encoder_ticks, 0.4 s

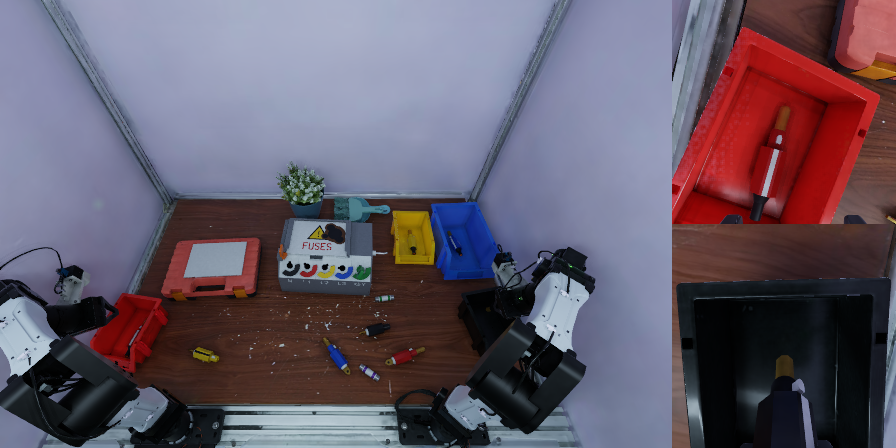R joints -43 85 68 -63 -13 -51, 238 -476 133, 29 5 -95, 16 -99 -1, 26. L joints 58 78 66 -66 25 38, 201 491 161, 46 -7 -89, 25 -95 20, 45. Camera -117 -69 877, 64 1 -77, 0 -100 -1
1560,3017,2827,1336,1899,1465,26,2704,2941,2802,1296,2329,2480,45

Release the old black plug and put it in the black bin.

1574,3055,2777,1440,1881,1473,14,2704,2941,2802,1296,2329,2480,45
